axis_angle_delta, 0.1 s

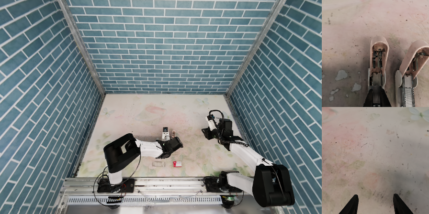R 317 -254 100, 68 25 -68, 34 -94 -1, 49. L 262 14 35, 70 -6 -71, -1 -100 8, 11. Camera -133 65 884, 63 -1 -77, -1 -100 1

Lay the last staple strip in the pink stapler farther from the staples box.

right rotation: 0.47 -0.79 -0.40 0.1; gripper: 4.8
left position: -0.1 -0.2 0.3; rotation: -0.80 0.41 -0.45 0.7; gripper: 0.8
